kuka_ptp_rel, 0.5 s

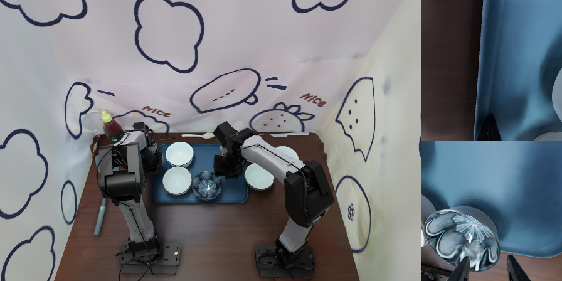R joints 34 99 75 -59 -12 35, 259 -7 101, -2 25 -97, 0 -97 -25, 40. L joints 10 106 65 -49 10 2, 313 254 16, 1 -18 -98, 14 -97 18, 0. Camera -156 43 925, 57 -1 -82, 2 -100 2

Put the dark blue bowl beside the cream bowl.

R: PTP_REL {A1 1.16, A2 -0.15, A3 -7.79, A4 7.90, A5 0.14, A6 1.17}
